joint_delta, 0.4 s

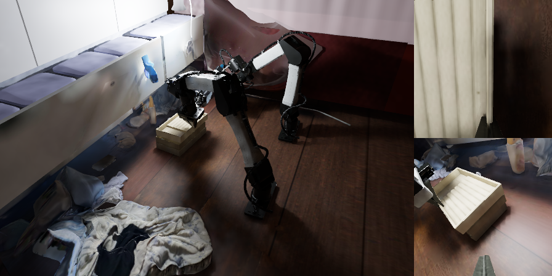R joints -17 88 48 -11 -60 -21, 364 -205 148, 54 74 -39, 63 -67 -40, 0. L joints -25 126 111 -72 15 70, 381 20 98, -5 -27 -96, -99 11 1, 3. Camera -162 1102 851, 34 -76 -56, -91 -40 0

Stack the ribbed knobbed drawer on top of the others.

L503498504500492499497
